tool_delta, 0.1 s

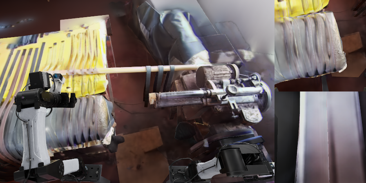R 589 992 120, 54 84 8, 12 2 -99, 52. L -361 660 388, 2 88 48, 100 0 -3, 95. Camera 974, -2 83 55, 100 2 0

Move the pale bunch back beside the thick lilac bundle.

R480493506505494500515 L500500500
